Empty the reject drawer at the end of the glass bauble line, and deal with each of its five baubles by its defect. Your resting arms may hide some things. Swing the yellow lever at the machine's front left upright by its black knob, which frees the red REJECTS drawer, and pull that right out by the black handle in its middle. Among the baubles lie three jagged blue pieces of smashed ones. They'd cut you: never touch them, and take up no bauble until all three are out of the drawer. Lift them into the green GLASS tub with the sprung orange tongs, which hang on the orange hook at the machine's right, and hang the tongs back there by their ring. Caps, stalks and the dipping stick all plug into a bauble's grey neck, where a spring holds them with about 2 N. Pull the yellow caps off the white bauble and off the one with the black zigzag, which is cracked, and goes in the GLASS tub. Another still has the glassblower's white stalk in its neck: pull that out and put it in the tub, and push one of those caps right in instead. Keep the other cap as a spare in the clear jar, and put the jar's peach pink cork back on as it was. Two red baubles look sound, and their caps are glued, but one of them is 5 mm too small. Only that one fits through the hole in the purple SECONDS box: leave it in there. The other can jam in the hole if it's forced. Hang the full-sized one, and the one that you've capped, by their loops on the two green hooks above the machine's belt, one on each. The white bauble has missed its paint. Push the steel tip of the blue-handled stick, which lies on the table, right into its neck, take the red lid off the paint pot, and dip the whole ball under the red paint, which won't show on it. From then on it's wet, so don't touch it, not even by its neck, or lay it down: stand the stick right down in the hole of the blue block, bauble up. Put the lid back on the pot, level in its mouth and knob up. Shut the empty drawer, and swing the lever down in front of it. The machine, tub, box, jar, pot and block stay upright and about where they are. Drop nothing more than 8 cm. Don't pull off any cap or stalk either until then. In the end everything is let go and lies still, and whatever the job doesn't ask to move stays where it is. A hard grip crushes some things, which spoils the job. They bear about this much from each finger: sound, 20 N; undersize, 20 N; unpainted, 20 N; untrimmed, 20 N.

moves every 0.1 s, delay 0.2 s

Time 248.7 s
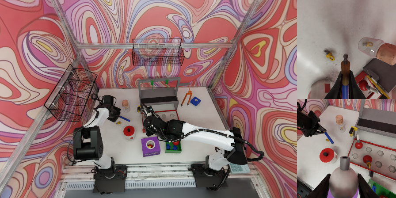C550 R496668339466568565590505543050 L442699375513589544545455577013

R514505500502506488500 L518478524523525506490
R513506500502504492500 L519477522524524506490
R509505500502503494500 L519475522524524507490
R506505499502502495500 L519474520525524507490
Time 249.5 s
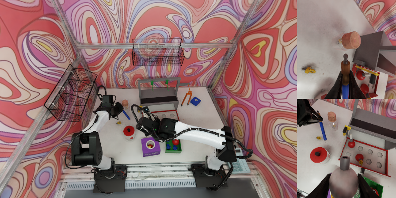C550 R499669339478570568592492537050 L450687383528572564575442533013

L519469515527522510490
L520469514528522510490
L520468513528522511490
L520469511529521511490
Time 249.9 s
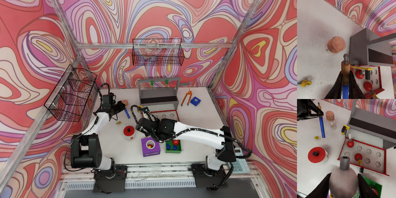C550 R500669339480570569593491536050 L454681385535562570583445507013

L520469510529521511490
L520468508530520512490
L520467508530520512490
L520467506530519512490
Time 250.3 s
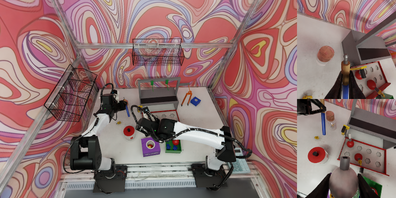C550 R500669339480570569593491536050 L458676387542551575587455482013

L520467505531519512490
L520468502531518513490
L519468501531518513490
L519467500532518513490
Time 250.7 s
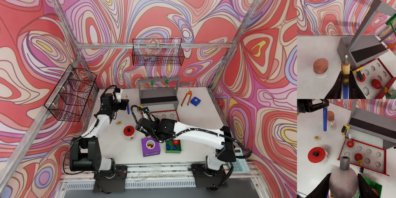C550 R500669339480570569593491536050 L463670388549541577587470460013

L519467499532517513490
L519469497532517513490
L519470495532516513490
L519470494533516514490
